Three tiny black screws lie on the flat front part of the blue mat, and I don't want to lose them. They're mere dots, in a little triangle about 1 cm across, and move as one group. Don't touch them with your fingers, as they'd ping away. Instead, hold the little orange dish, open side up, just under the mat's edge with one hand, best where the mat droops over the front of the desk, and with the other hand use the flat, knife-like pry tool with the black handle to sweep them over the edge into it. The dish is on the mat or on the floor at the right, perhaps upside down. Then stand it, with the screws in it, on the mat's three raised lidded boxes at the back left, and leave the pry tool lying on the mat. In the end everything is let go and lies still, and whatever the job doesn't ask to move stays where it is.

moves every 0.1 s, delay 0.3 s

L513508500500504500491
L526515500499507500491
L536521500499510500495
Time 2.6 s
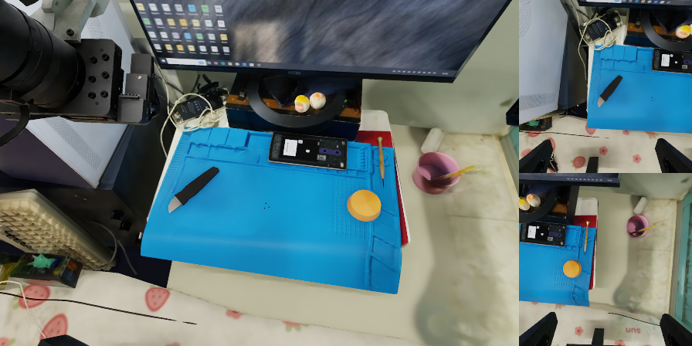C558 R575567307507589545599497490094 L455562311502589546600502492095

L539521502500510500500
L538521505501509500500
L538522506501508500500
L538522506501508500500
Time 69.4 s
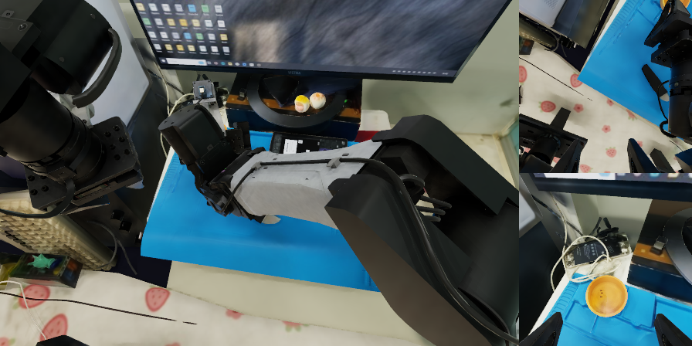C558 R470615352488548587599503511084 L452583296500599515591494542044

hold
hold
hold
hold
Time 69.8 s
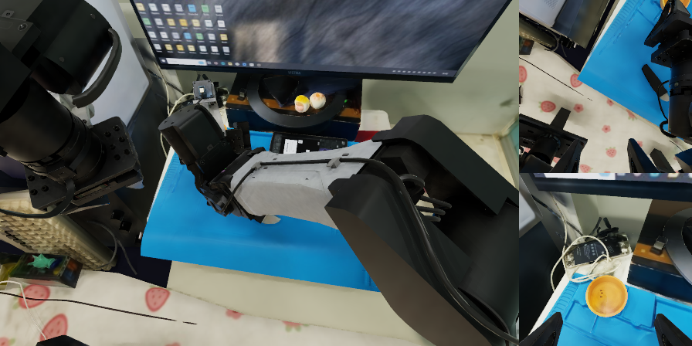C558 R470615352488548587599503511084 L452583296500599515591494542044

done
